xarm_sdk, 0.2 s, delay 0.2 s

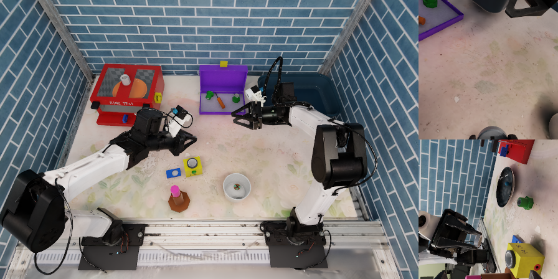R 364 -113 178, 5 98 -21, 22 -22 -95, 57. L 290 45 158, 40 -75 -53, -75 -60 28, 23. Camera -118 -8 833, 51 -1 -86, -1 -100 1
right.set_servo_cartesian([364.5, -113.4, 177.7, -102.6, -12.8, 0.1])
right.set_gripper_position(526)
left.set_servo_cartesian([289.9, 44.9, 158.4, 152.2, -53.0, -28.7])
left.set_gripper_position(206)

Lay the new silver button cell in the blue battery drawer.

right.set_servo_cartesian([339.9, -95.6, 160.1, -104.4, -23.9, 8.9])
right.set_gripper_position(530)
left.set_servo_cartesian([245.3, 91.7, 117.9, 169.4, -40.4, -41.6])
left.set_gripper_position(0)
